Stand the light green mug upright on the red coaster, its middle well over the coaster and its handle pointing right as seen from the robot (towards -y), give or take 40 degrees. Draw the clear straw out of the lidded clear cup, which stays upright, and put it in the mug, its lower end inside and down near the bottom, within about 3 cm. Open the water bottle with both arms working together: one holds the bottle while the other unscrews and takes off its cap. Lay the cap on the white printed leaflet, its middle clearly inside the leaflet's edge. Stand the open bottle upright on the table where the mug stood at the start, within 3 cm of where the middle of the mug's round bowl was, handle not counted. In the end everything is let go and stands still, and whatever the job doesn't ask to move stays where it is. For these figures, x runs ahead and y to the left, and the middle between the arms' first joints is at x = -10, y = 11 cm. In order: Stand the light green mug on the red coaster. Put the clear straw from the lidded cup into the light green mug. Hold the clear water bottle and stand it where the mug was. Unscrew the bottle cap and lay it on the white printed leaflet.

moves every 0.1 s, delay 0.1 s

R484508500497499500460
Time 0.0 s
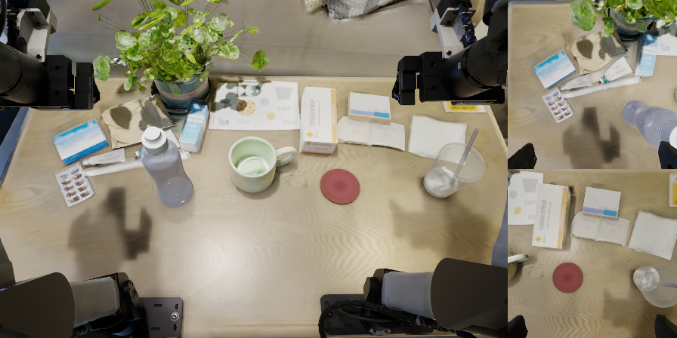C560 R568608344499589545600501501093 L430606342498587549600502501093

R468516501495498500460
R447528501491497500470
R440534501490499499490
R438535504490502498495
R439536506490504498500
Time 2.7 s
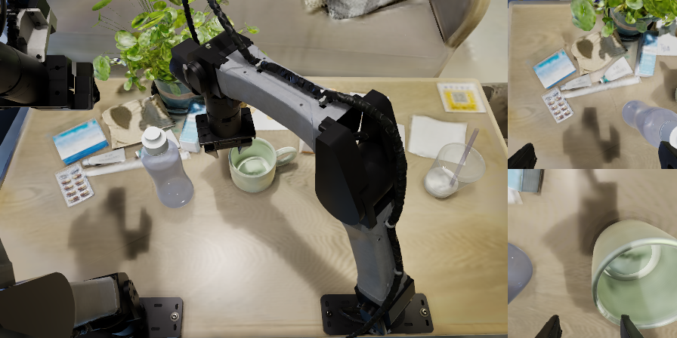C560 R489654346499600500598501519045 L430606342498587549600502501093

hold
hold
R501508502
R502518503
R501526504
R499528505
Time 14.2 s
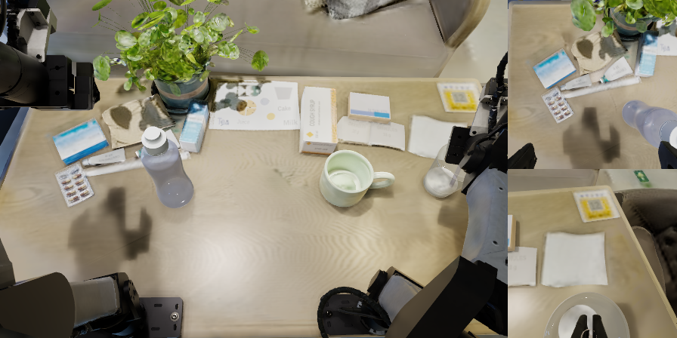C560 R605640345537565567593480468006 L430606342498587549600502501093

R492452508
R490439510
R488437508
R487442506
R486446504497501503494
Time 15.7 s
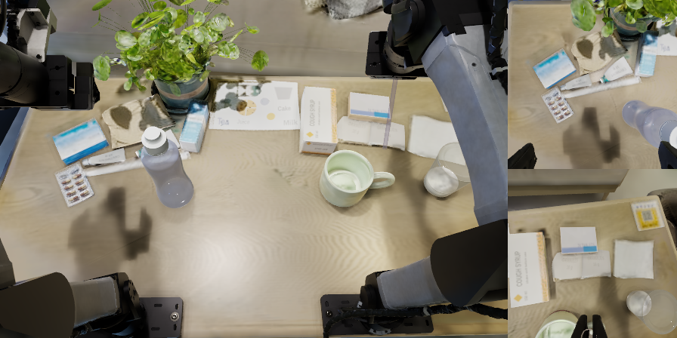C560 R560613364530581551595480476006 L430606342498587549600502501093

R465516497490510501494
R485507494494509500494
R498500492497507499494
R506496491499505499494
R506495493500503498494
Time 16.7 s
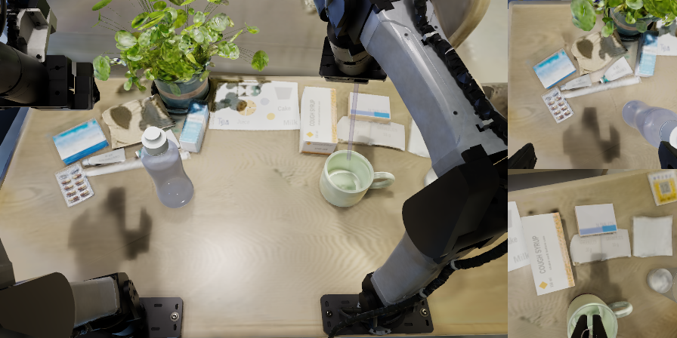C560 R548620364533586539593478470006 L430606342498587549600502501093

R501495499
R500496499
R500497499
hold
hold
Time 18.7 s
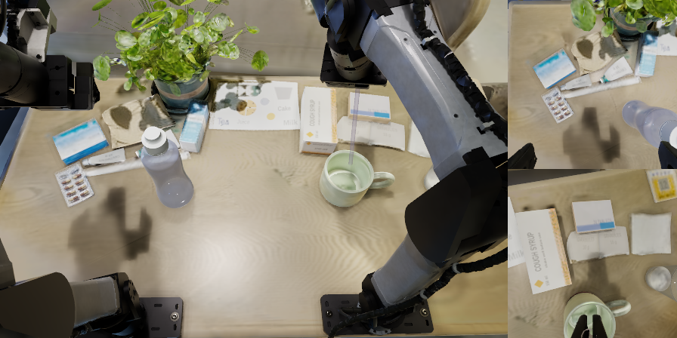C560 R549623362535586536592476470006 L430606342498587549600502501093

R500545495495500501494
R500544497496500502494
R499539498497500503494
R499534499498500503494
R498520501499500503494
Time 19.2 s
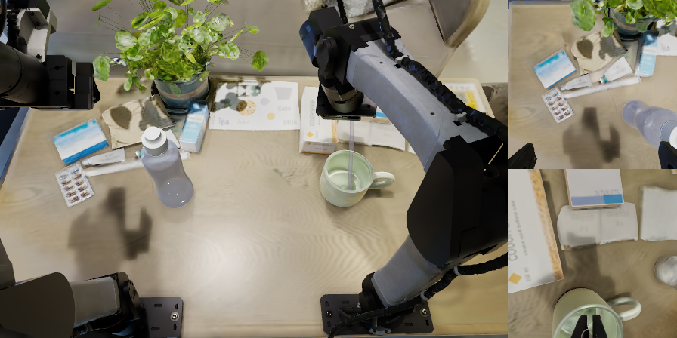C560 R550642359537589527591470472006 L430606342498587549600502501093

R497510502500500503494
R498504502500500503536
R498504500499500502536
R499505499499500502525
R499505499
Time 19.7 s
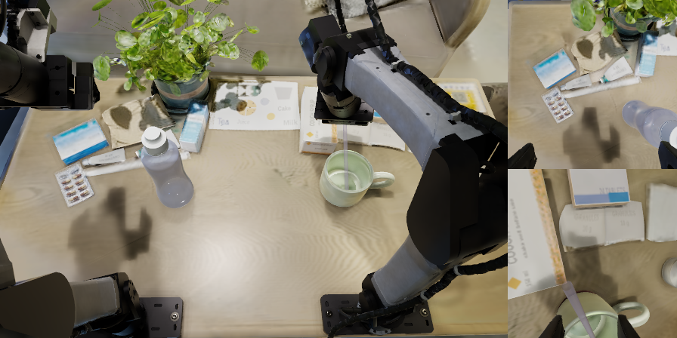C560 R550644359536589528592472472041 L430606342498587549600502501093

R499505499
R500504498
R500502498
R500502499
hold
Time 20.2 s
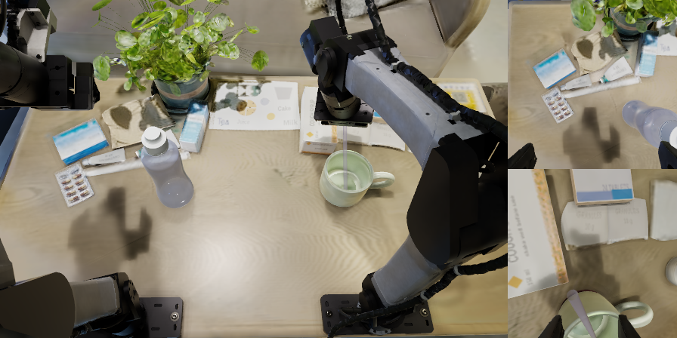C560 R550646359534590527592473472041 L430606342498587549600502501093

hold
R491488495506493503540 L505502499499508503479
R482477489511487506540 L509503498499515506479
R463475481519480510532 L514505496498524509488
R446477480525476513512 L519506495497531511500
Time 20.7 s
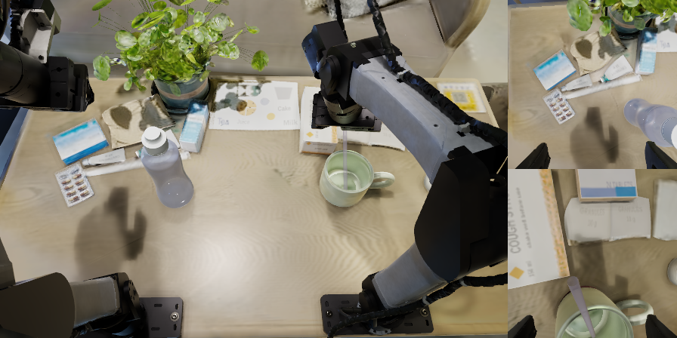C560 R548644356530589533594477477083 L430606342499588548600505494073

R434490479526473514506 L521505493497535513500
R430498483526474515500 L523506491497537513500
R428499486528475516500 L523507490496538513500
R427496487529476517500 L522507489496538513500
R427492488531477519500 L522507489496538513500
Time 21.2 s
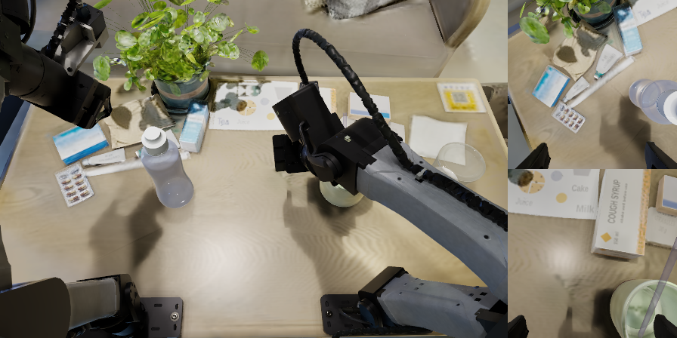C560 R525646342499579561599493510092 L438608342504589545587519455073

R428490489532478520500 L522508489495538513500
R431488490532480520500 L522509488495538513500
R433485491531481521500 L521509488494538514500
R438481493529483521500 L519510489494537514500
R442481494527484521500 L518511490494537515500
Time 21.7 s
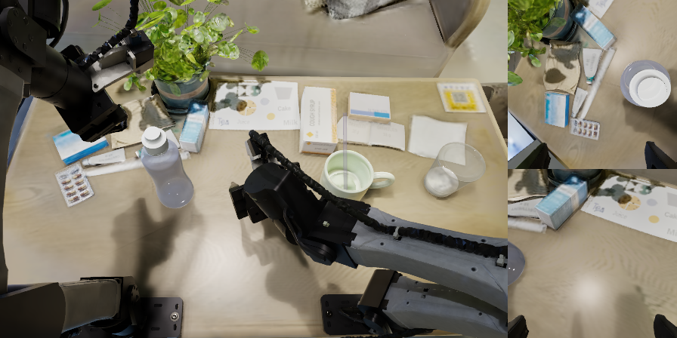C560 R500654332464557574590501543092 L446610339509591539554529421073

R446479493526486521500 L518510490495536515500
R448477492525486521500 L518509490495537515500
R449475490524486522500 L517509490495536515500
R451473489523486523500 L516509490494536515500
R457471489521487522500 L513507490495533513500
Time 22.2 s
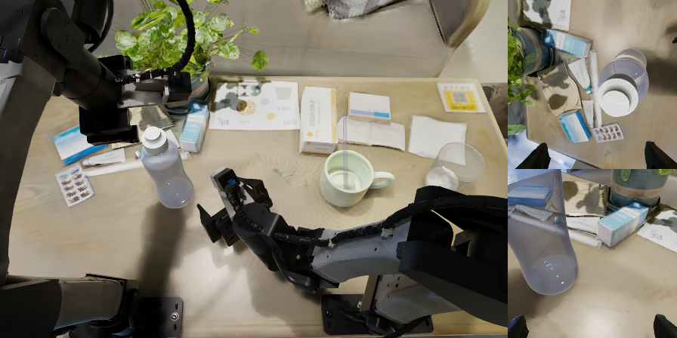C560 R482661327443536574579498562092 L455613337509594532508531405073

R462469489518488521500 L511505491495529512500
R473465492514491519500 L506502493497519508500
R482467495510494516500 L502500494497512505500
R488470497507496513500 L499500494498506503500
R491478497504498509500 L499499494497503502500
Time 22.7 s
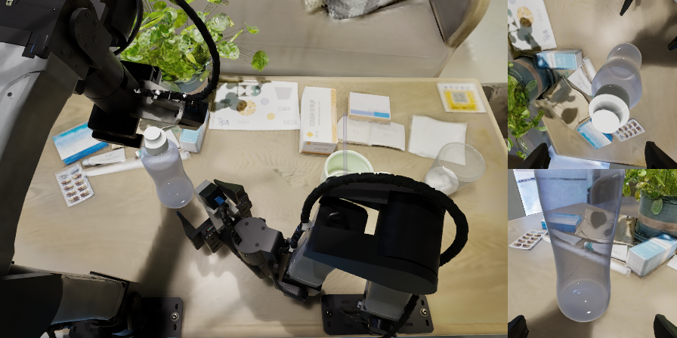C560 R473658325432517571572498570092 L458615337507596528478529407073

R493486497503498506500 L499500494497502501500
R493488497502498505500 L500499494497502501500
R494490498502498505500 L500500495
R495494499501499503500 L500500496
R497497499 L500501498
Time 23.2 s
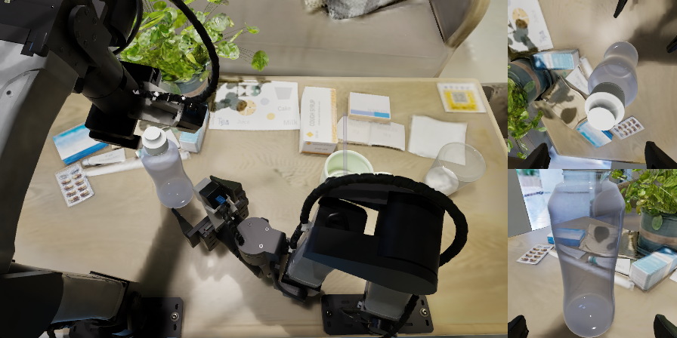C560 R472654324430511570571500571092 L458614336506596526476527407073

hold
hold
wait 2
R491503510
R482504519
R476507525
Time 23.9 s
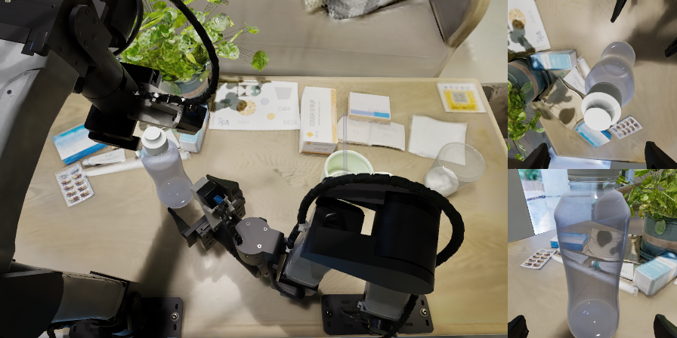C560 R469652325429509570570501571092 L458615335506597525475526407073

R478511527
R480513523499500496500
R481513521499499496500
R483513519499499496500
R485513518498499496500
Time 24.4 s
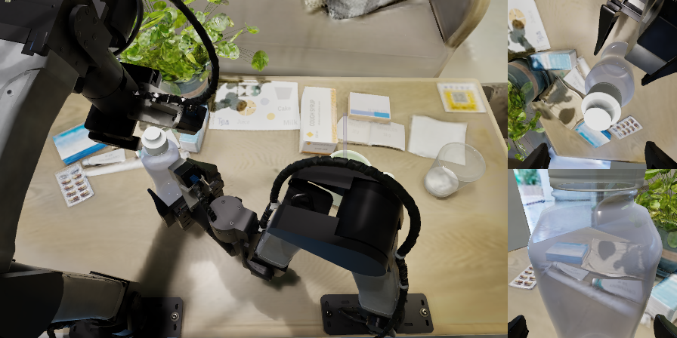C560 R459653335429507570570501571092 L458615335506597525475526407073

R491512512498500496500
R496511507498500496500
R501511503498500496500
R502511503498500497500
R502510503499500497500
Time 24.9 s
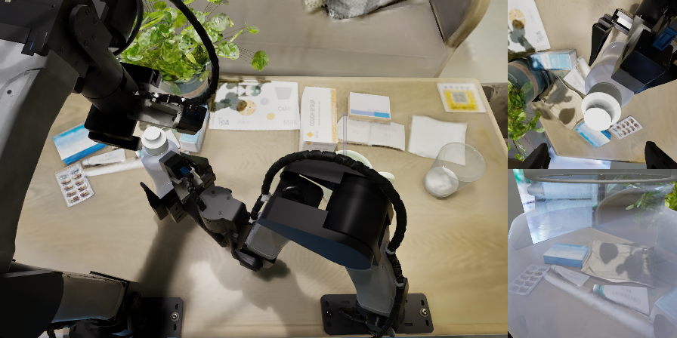C560 R456654338429508570570501571092 L458615335506597525475526407073

R502509503499501497500
R502507503499501498460
R501504502499500499460
R501502501500500499460
R501501501500500499460
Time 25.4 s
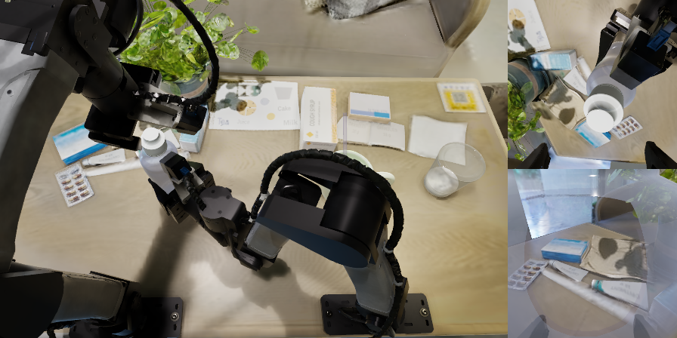C560 R456656338429510570570500572063 L458615335506597525475526407073

R501501500500501499460
R501501500500501499460
L501512501494500501500
L501523502488500503500
L501533503484500504500
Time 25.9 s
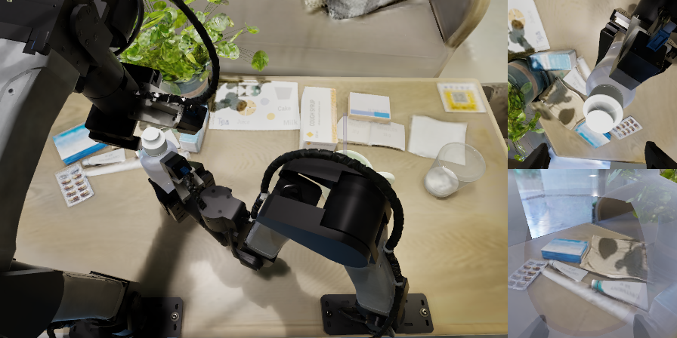C560 R456656338429510569570500572063 L458616336506597523475524406073

L500538500482500504500
L499535496485500504500
L499531495488500503500
L499520496493500502500
L499511498496500501500
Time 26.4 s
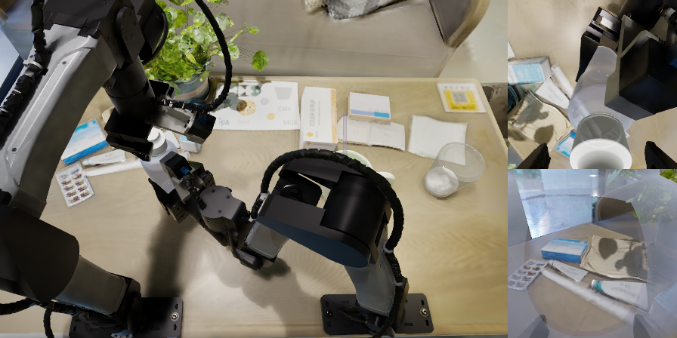C560 R456656338429510569570500572063 L458629337501600504474504403073

L500504498
L499503497
L499503497
L499503497
L499502497499500501460
L499502498499499501460
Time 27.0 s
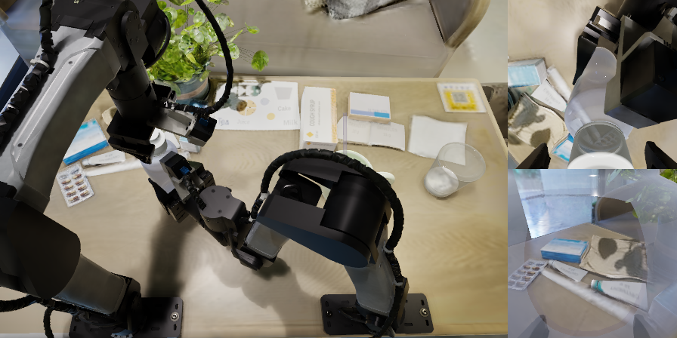C560 R456656338429510570570500571063 L458630337500600503474503403064

L500501498499499500460
L500500499500500500460
L500500499500500500460
L500500499500500500460
L500500499500488500490
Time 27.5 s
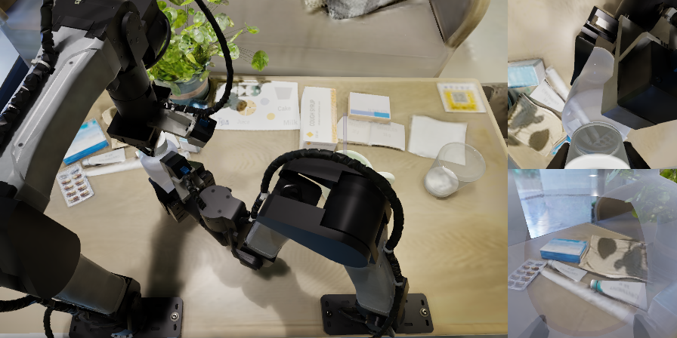C560 R456656339429510570570500571063 L458630336500600502474502403040

L500500499499477500490
L500500499499455499490
L500500499499439499490
L500500499499426498490
L500500499499420498490
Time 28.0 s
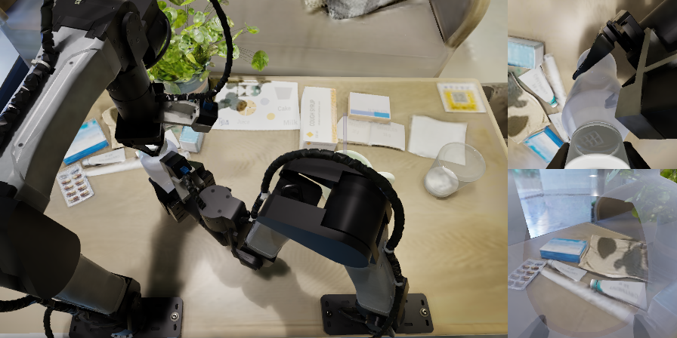C560 R456656339429511570570500571063 L458630336500600503512503401040

L500500499499417498490
L500500499499417498490
L500499499499416498490
L500499498499416498490
L500499498499416497490
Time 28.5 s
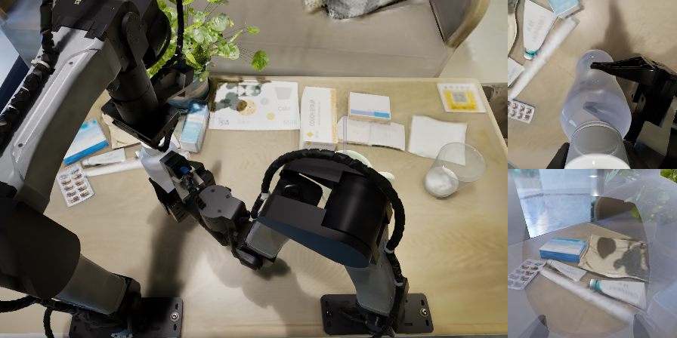C560 R456656339429511570570500571063 L458630336500600503589502454040

L500499498499416497490
L500492498501436496490
L501487498503455496490
L501482499505472496490
L501475499508480495490
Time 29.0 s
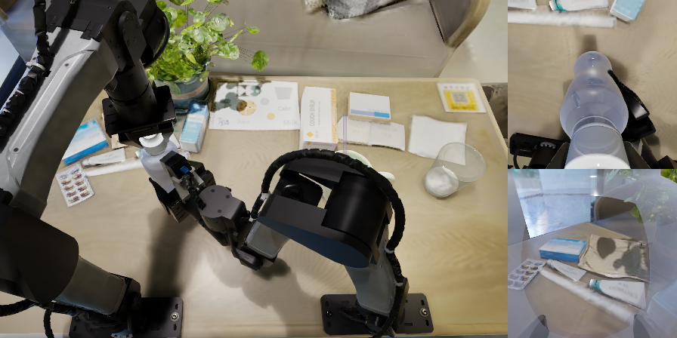C560 R456656339430511570571500571063 L458629336500600505595499530040

L501476499508488496490
L501480499507493497490
L499487499505496499490
L498490500503497500490
L498491500503498500490
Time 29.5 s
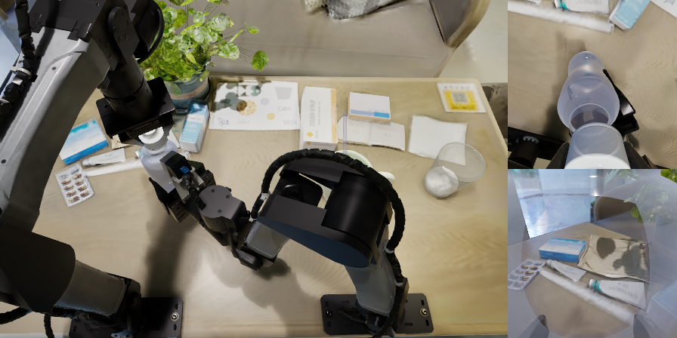C560 R456656339430511570571500571063 L459625336503600509591494541040

L497491500503498501490
L497492500503499501490
L498493500
L498496500
L498499500
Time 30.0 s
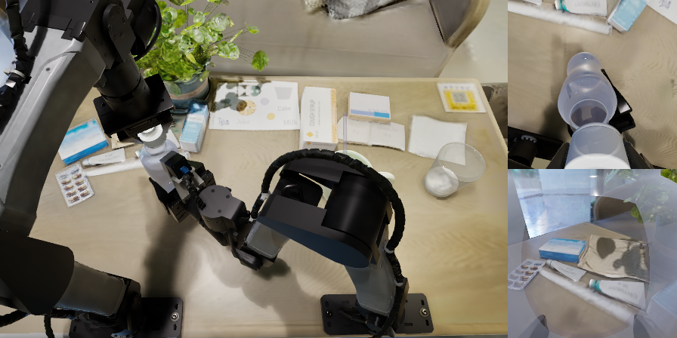C560 R456656339430511570571500571063 L459623336504599511590492542040

hold
hold
hold
hold
hold
hold
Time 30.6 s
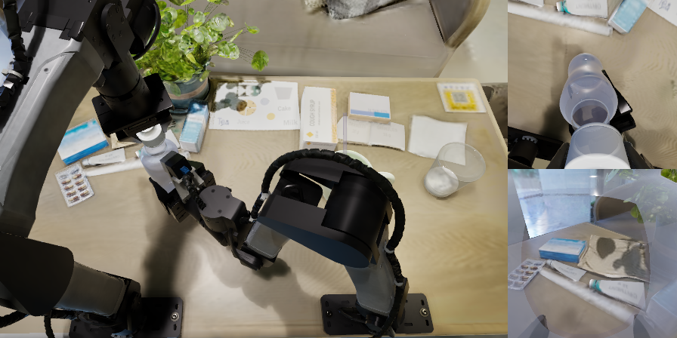C560 R456656339430511570571500571063 L459623336503599512590492542040

hold
L512500513501509500490
L524499526503517501490
L536504540504527501490
L542512548504533502490
R508488503500504500490 L542523549503537503490
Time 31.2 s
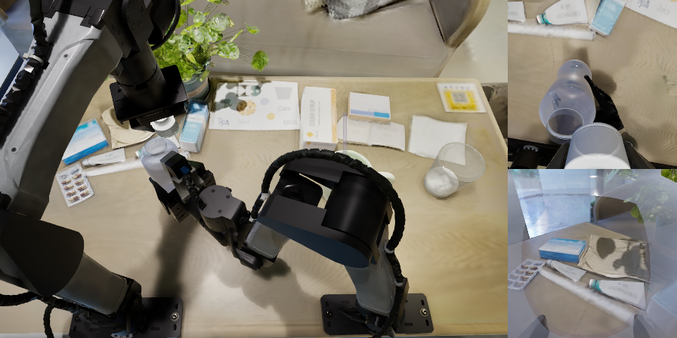C560 R456656339430510570571500571063 L466622342504599513596493527040

R516475505499509501490 L543529549503539503490
R539475511499514501490 L543535548504539503490
R557475519500518503490 L544539547504540503490
R568479525502521505490 L544541547505540503490
R572481530503522507490 L545541549505541503490
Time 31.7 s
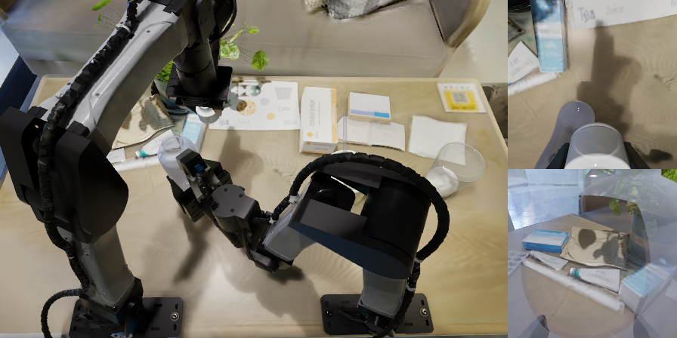C560 R469655340438517576577496563063 L482635357504599511598498481040

R568481528504521509490 L544542549505541503490
R567484525505520509490 L544542548505541503490
R554485521505517508490 L541547547504535502490
R543487517505514507490 L538551547503529501490
R525486511504509506490 L533556547502519500490
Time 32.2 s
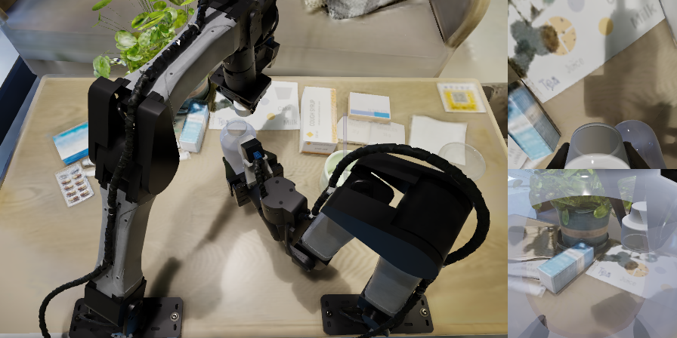C560 R495656348457516589590497543063 L498652374505599512580503440040

R513486507504506505490 L530559546502511500490
R505486505503504505490 L524551537501506499490
R504486504503503505490 L519541528500504499490
R504486504503503505490 L512525515500503499490
R504486504503503505490 L507514506
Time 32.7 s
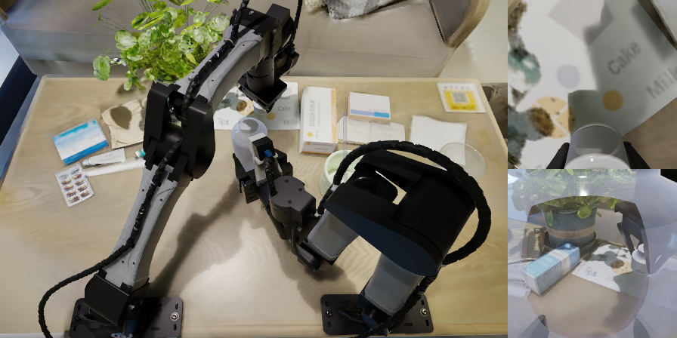C560 R499656350461515591592498540063 L507670389506599514573505432040

R503486504503503505490 L502510498498502500490
R501487503503502505490 L502509499498502500490
R499489502503501504490 L503509499
R498491502502500503490 L503509499
R498492502502500503490 L503509499
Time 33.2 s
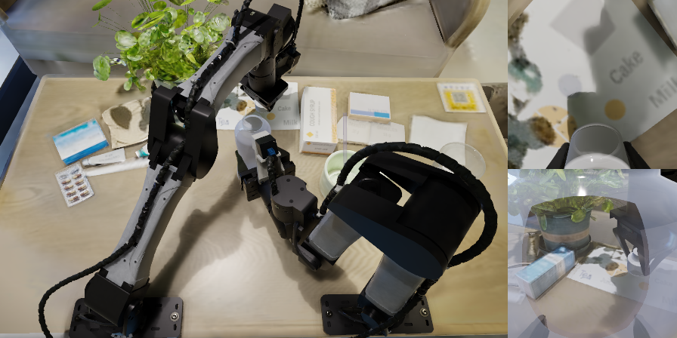C560 R500654350463514592593498537063 L508670390507599515572505431040

R498492501502500503490 L502510498
R497494501 L501507499
R497496501 L501503500
R498498501
hold
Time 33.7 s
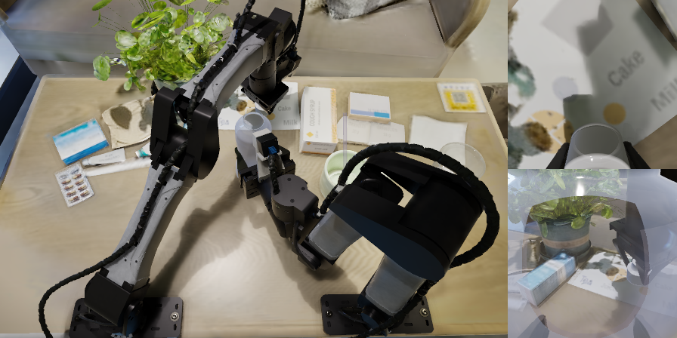C560 R500652351463511592593500537063 L508673390506599513571505430040

hold
R499502499
R499503499
R500503500
R500503500
R500503500
R500503500
R500503500
R500502500
hold
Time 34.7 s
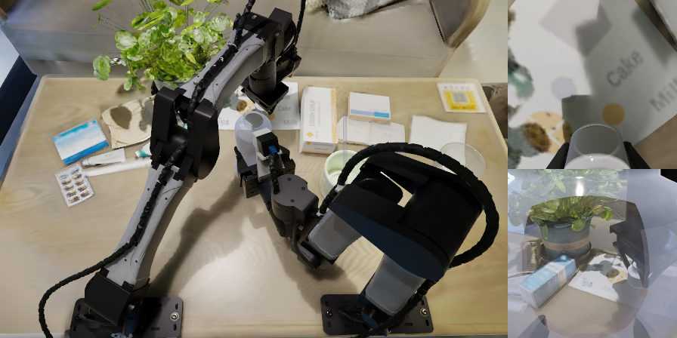C560 R500652351463510592593501537063 L508673390506599513571504430040

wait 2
R499505500 L500505500
R500510500 L500510500
R500512500 L500515500
R500508500 L500514500
R500501499502499502490 L500506501
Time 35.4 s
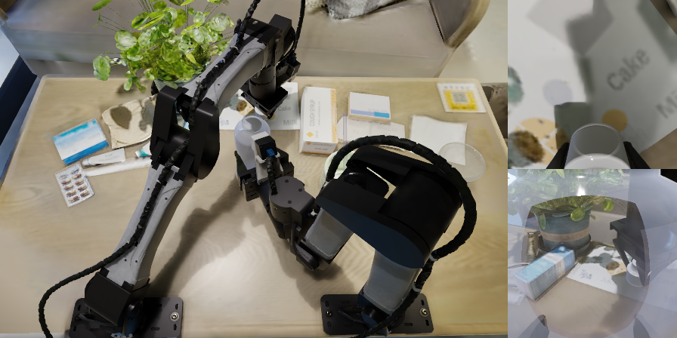C560 R500656351463512592593499537063 L508677389505599511571504430040

hold
L500497501
L500497501
R500501498500499500531 L500497501501500499522
R500500498500499500531 L500497501501500499522
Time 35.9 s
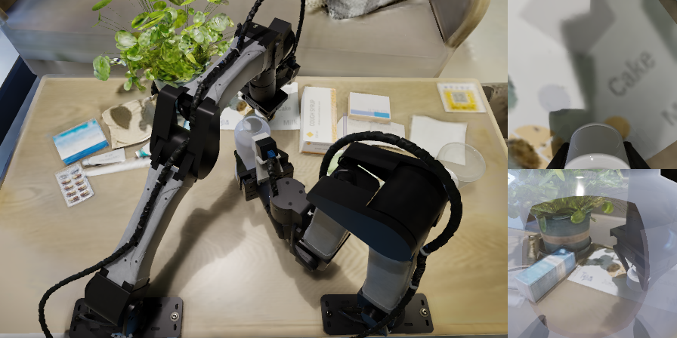C560 R500656351463511592593500537064 L508679389506599511571504430040

R501500499500499500526 L500497500501500499520
R501502499 L501493500
R501502499 L500493500
L500493500
L500493500
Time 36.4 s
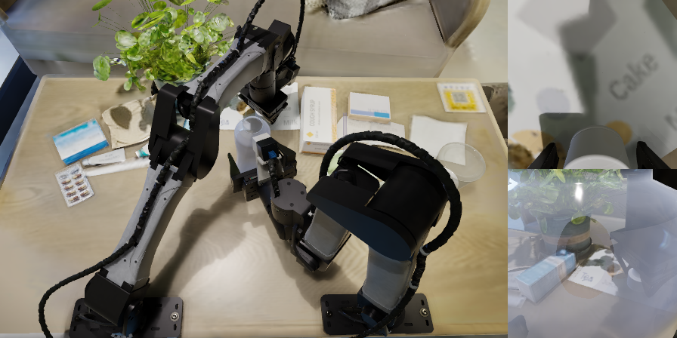C560 R500656351463510592593501537092 L508680390506599512571504430060

L501493500
L501493501
L500493501
L500494501
L500495501
L500496500
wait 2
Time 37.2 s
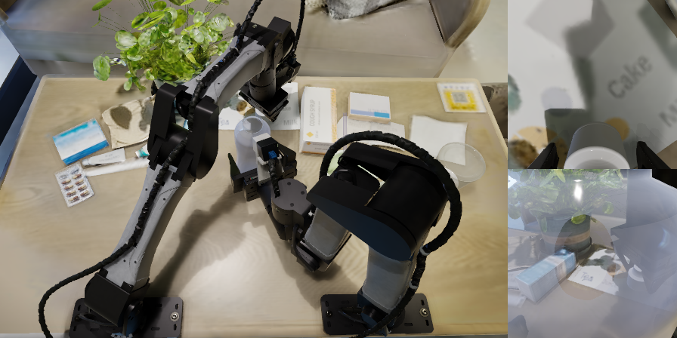C560 R500656351463510592593501537092 L508678390507599513571504430060

hold
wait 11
R503498492498500499500 L499490499
R506495485496500498500 L498479497
R509490476494500497500 L496467494
R510485472493501498500 L494461490
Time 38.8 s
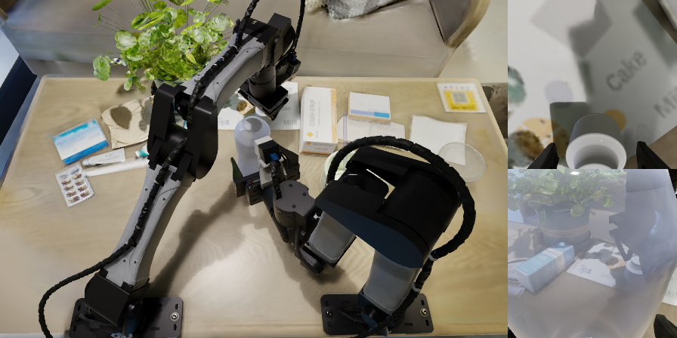C560 R501656348462514592592499538092 L508675390507599513571504430060

R511491473490502496500 L489459481
R513502477486503493500 L486457475
R514510479484503491500 L486465475
R514514480484503489500 L488475479
R511511483486502490500 L494491489
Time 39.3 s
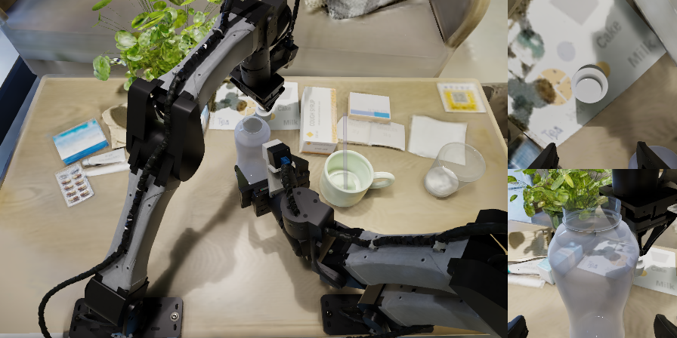C560 R504648338461521590592503539092 L504657382508599514571504430060

R509507487489502492500 L497504494
R507505493492503494500 L499509498
R504503496495503496500 L499509499
R502499499498502498500 L500507500
R500493500 L500507500
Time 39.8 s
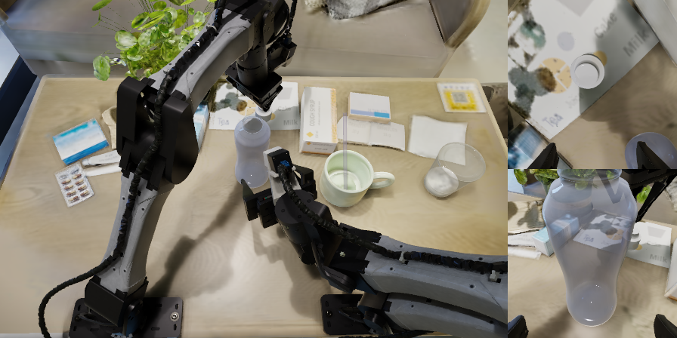C560 R507652334464535586592499539092 L503655380508599514571504430060

R499489502502502502500 L500507500
R498488502502502503500 L500506501
R498488502502502503500 L500505501
R499490501502501503500 L500504501
R500495501 L500504501
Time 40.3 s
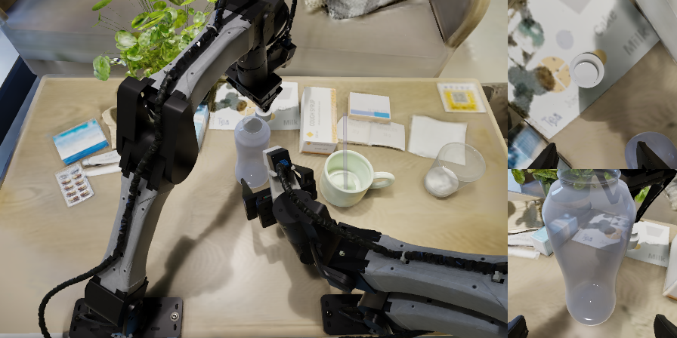C560 R507651334465535587593500537092 L503655380507599513571504430060

L500504501
L500504501
L500504500
L500504500
L500504500
L500503500
L500503500
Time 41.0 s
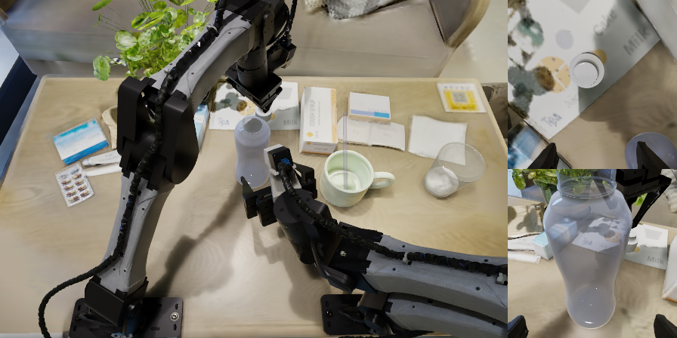C560 R507650334465534587593500537092 L503656380507599513571504430060

hold
hold
hold
hold
hold
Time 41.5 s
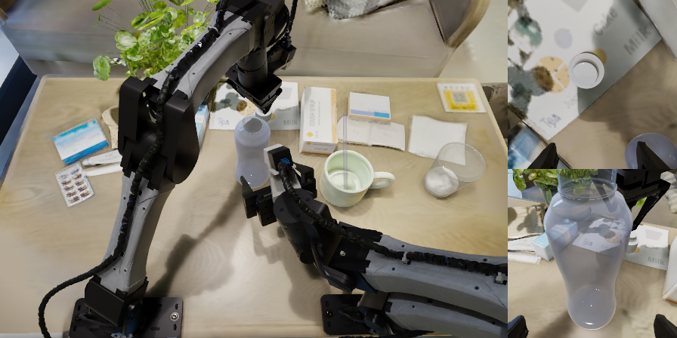C560 R507649334465534587593501537092 L503657380507599512571504430060

hold
hold
hold
hold
hold
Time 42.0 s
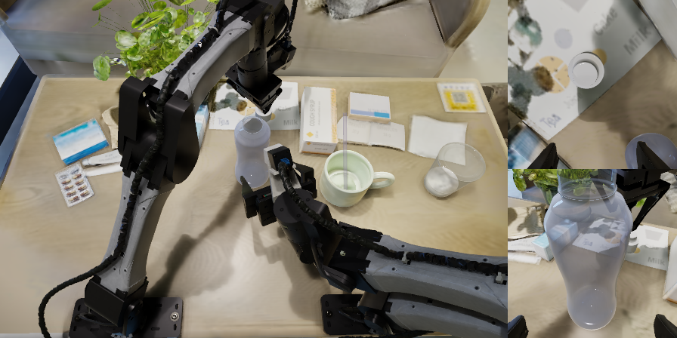C560 R507649334465534587593501537092 L503657380507599512571504430060

hold
hold
hold
hold
hold
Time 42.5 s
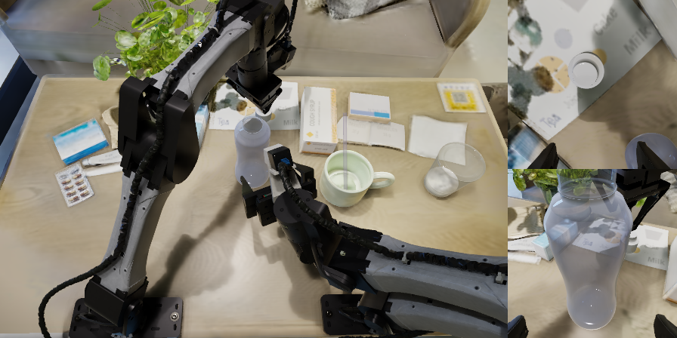C560 R507650334465534587593501537092 L503657380507599512571504430060

hold
